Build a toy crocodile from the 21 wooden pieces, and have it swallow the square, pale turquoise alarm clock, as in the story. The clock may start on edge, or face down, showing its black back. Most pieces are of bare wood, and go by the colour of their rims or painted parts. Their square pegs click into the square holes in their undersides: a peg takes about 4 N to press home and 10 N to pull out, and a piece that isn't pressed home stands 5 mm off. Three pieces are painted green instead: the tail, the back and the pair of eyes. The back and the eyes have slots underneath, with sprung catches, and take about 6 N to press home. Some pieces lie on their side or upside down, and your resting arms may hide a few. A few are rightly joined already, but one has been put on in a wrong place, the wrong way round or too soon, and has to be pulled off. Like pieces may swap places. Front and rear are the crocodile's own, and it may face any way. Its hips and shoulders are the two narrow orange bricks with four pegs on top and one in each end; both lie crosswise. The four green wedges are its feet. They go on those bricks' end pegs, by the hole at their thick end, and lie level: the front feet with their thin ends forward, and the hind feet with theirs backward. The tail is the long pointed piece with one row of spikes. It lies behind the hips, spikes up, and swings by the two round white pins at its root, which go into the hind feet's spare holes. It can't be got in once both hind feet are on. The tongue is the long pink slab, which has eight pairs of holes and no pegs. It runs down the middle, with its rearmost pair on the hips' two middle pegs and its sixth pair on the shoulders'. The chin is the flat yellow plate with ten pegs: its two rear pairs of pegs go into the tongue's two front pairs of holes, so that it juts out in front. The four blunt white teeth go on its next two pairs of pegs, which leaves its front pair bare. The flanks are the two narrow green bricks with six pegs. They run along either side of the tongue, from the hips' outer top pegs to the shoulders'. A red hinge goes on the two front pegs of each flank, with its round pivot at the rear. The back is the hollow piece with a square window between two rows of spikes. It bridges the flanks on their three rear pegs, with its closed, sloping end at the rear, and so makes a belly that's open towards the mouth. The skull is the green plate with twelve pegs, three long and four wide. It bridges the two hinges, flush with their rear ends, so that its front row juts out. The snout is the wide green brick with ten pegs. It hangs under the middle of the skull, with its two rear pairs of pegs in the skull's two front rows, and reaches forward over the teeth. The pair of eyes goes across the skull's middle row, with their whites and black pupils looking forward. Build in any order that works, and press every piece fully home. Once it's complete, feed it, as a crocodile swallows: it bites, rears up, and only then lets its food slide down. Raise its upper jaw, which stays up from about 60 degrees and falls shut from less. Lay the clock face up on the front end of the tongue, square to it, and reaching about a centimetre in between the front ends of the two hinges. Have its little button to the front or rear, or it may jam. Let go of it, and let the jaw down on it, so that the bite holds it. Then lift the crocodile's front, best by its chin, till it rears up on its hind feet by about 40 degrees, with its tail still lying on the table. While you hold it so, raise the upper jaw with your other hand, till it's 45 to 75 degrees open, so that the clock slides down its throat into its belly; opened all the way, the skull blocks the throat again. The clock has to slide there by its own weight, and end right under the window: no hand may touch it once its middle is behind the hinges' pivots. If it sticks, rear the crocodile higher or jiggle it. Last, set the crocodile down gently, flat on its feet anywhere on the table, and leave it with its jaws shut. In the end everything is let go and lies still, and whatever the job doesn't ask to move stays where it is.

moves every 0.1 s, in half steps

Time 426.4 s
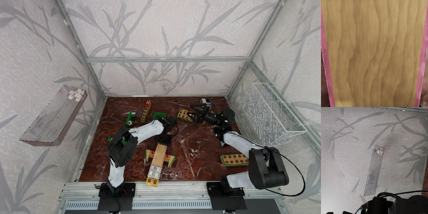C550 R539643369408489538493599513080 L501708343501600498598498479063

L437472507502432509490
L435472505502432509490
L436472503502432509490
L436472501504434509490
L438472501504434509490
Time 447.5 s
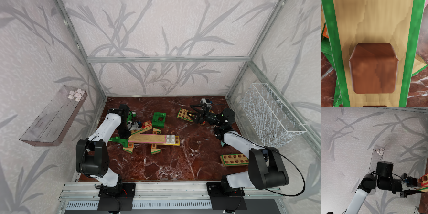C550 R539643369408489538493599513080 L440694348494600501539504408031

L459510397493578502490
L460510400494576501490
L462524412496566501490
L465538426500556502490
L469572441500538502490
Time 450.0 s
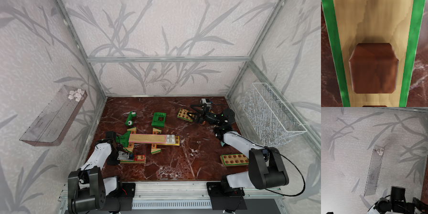C550 R539643369408489538493599513080 L428716319495600501500501400031

hold
L499504504502502500490
L500506508
L500514508504502499490
L499518512
L498518508504500499490
L498514508
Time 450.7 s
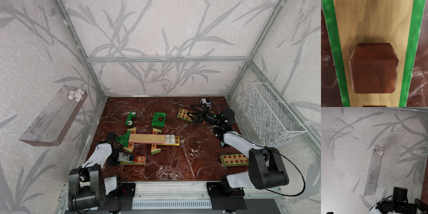C550 R539643369408489538493599513080 L429719318496600499500499400031

L498506508504500501490
L499502506502500500490
L498498508
L498496510
L498496510
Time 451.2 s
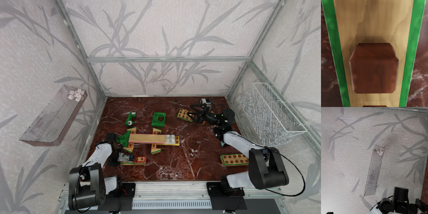C550 R539643369408489538493599513080 L429719318496600499500499400031

L498494510
L498494510
L498494510
L498494510
L498494510
L498496510
L499498506
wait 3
L500498500500500502522
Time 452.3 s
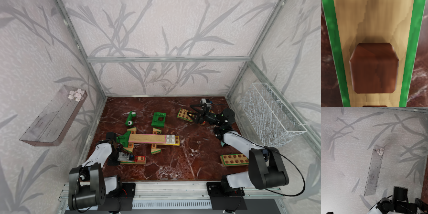C550 R539643369408489538493599513080 L429719319496600500500500400031

L499494498498500501522
L499482498496500501520
L499474494
L503448472487498501500
L508424450480496499500
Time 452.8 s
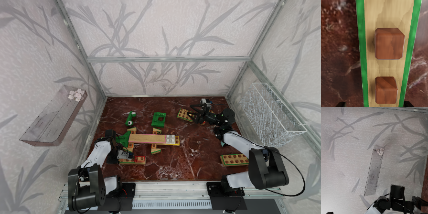C550 R539643369408489538493599513080 L428713321496600500500500400051

L508406467484478500500
L506402485487460503500
L510428525493432504500
L513450557497410505500
L517478576494396507500
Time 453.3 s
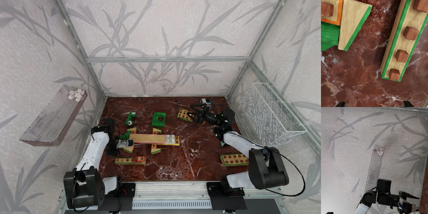C550 R539643369408489538493599513080 L430696328496600499529500404051

L516488588496388509500
L517492593497386512500
L515492592499386514500
L514492588499386514500
L512492585498388516500
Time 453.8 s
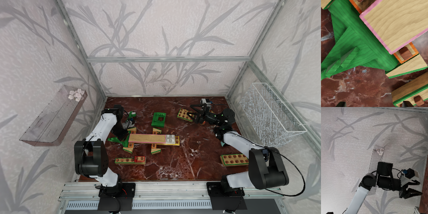C550 R539643369408489538493599513080 L435694350495600496580502440051

L512492587498388516500
L513492590498388516500
L514496579503388515500
L512498569506388516500
L510502517509388514500
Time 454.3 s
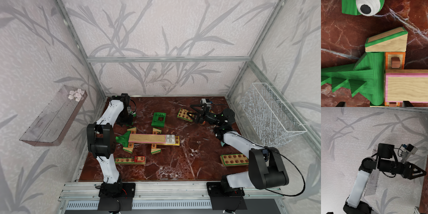C550 R539643369408489538493599513080 L440692369495600496600505500051

L509504480511388515500
L507508430511386515500
L505502404513386515500
L504494392519386517500
L502492391520386517500
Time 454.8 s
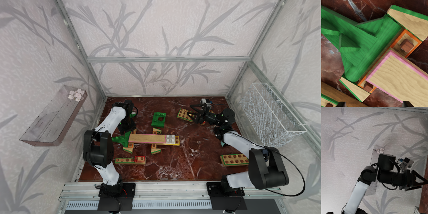C550 R539643369408489538493599513080 L444693353493600493579509560051

L500500389519384517500
L498504388516384518500
L496508388516386518500
L496508388518386519500
L496516398519400515500
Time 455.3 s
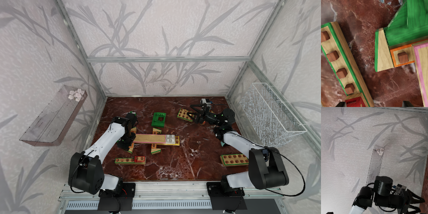C550 R539643369408489538493599513080 L448693331492600498528504596051

L495524408519412513500
L491544434514440512500
L490556458509464513500
L483554477503484513500
L480542483501496515500
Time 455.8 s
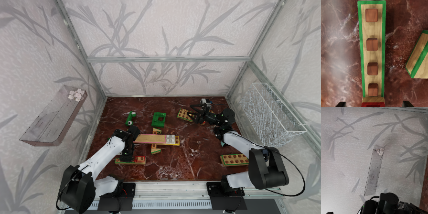C550 R539643369408489538493599513080 L449701319490600499501501600052

L480524491501498513500
L481514495501500513500
L483510496503500511500
L481510495501500513500
L481508493501500513500
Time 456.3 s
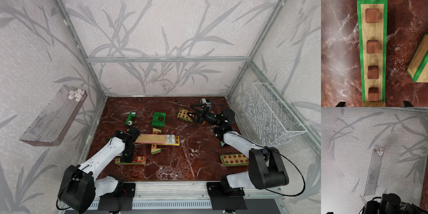C550 R539643369408489538493599513080 L449702319490599499501501600052

L481508493501500513500
L483506494500498510500
L489504495501498506500
L494500499
hold
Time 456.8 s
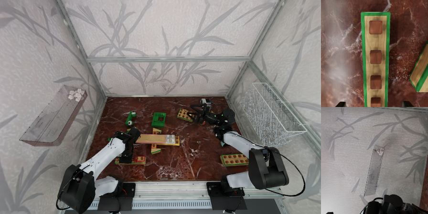C550 R539643369408489538493599513080 L447703318485599499500501600052

hold
hold
hold
L504512509505502497500
L508522518507502496500
L507538520507502496500
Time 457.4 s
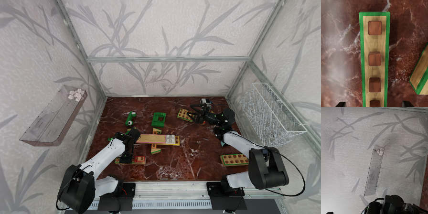C550 R539643369408489538493599513080 L447705319485599501500499600052

L505548522507502496500
L501550513
L500548508500502498500
L497534505498502500500
L494528499496502501500
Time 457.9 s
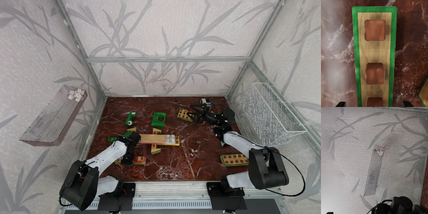C550 R539643369408489538493599513080 L446713319485599501500499600052

L496516499
L498510501
L499506504
L499506504
L498504501
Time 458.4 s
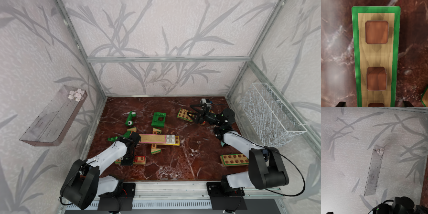C550 R539643369408489538493599513080 L446715319485599501500499600052

L498504501
L498504501
hold
hold
L500500500500500500460
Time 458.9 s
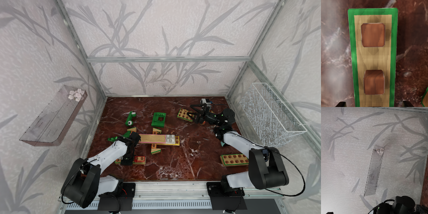C550 R539643369408489538493599513080 L446715319485599500501500600043

L500500500500500500460
L500500498500498500466
L500500498500498500470
L500500500500498500470
L500500500500498500470
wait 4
L500490500
L500480500
L499454498496500501490
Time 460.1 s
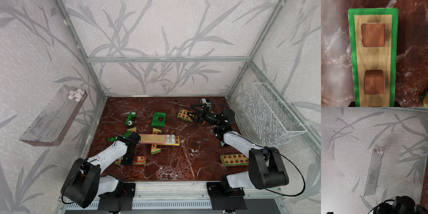C550 R539643369408489538493599513080 L446715318485599499501501600031

L497428495491500504490
L506398518493502502490
L511382531491504504490
L524392563493504502490
L531408586496504501490
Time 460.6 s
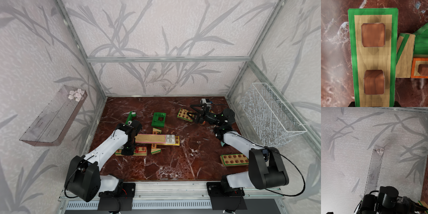C550 R539643369408489538493599513080 L450696329485599499501501600031

L538442608498506500490
L544462624500508498490
L548488633502508499490
L551504638502508499490
L546520624502506499490
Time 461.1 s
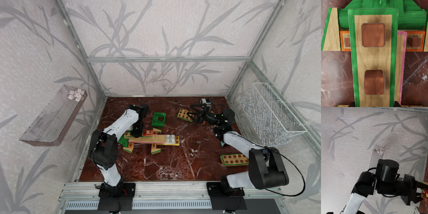C550 R539643369408489538493599513080 L460694356485599499503501600031

L540530615505506497490
L526532578505504497490
L518528554507504498490
L508516525504504499490
L505506514
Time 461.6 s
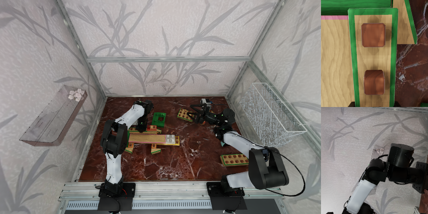C550 R539643369408489538493599513080 L464702367485599499503501600031

L504500509
L502500507
L501498504
L501498504
L501498502
L501498502
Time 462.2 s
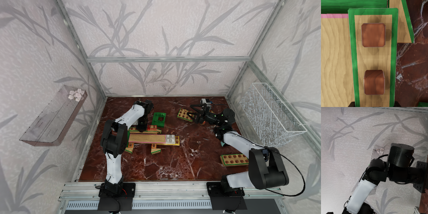C550 R539643369408489538493599513080 L464702368485599500503500600031

hold
hold
hold
hold
L500500502
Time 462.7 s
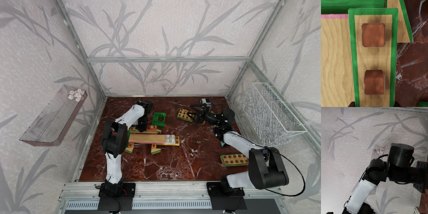C550 R539643369408489538493599513080 L464702368485599501505500600031

L499504504
L500508502500498502490
L500514502
L499514498
L499516498
L499512494496498501490
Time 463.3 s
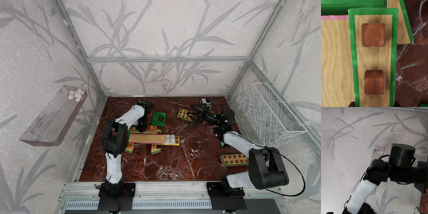C550 R539643369408489538493599513080 L464703368485599501505500600031

L499508494
L501508488
L500508484494498501490
L499506485
L499502485
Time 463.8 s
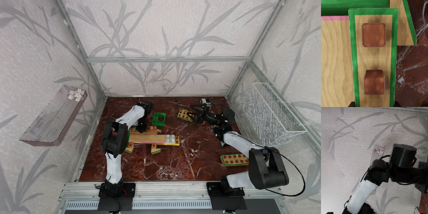C550 R539643369408489538493599513080 L463704367485599500505500600031

L499504485
L499506485
L499506485
L499508485494500501490
L497506485494500501490
L497506485494500501490
L498508483493500502490
L498512483491500502490
L496514481491500502490
L496516481489500502490
L497512487493500502490
L498510493496500501490
L499506498
L500504502500500500490
L502504500
L502504500
L502504500
L500504500
L500504500
L502504500
L502504500
L500504500
L500504500
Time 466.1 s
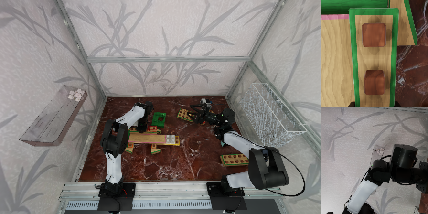C550 R539643369408489538493599513080 L464705367485599501504500600031

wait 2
L499522496494500501490
L498542489491500502490
L498558481485500503490
L496562472481500504490
L494574464474500504490
L500500500500500500490
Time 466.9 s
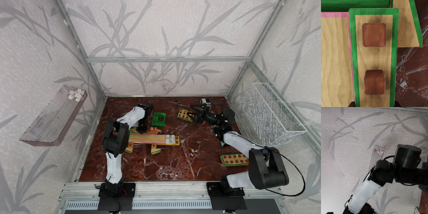C550 R539643369408489538493599513080 L464707367485599500504500600031

L500500500
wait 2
R514522512505510489500 L500502498500500500514
R525542523507518479500 L500502500500500500506
R554572534511532462500 L500502500500500500505
R575588541514544450500
R593600539515546438494 L502488500
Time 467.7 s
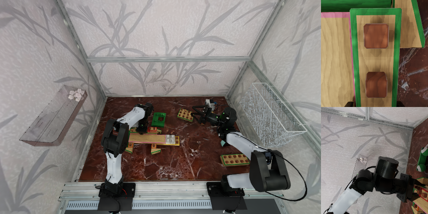C550 R547651373413501550512597519078 L464708367485599500504501600037

R600610537513546429494 L502478500
R603616533509538420494 L502458499498500500500
R602610531506532415500 L503438495498500501500
R602596529504520408500 L505434497
R604586529500512405500 L504442493498500501500
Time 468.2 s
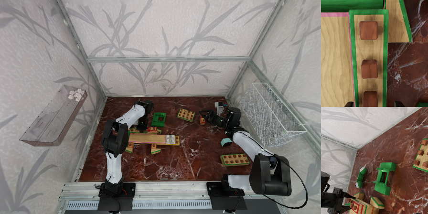C550 R567666379435532569558580517072 L464702369485599501504500600037

R604590527493502404494 L502458490
R604602521482494403494 L501472488
R604604513474482403494 L500480490
R605600509467474406500 L502480492
R604594505462462411500 L501480494
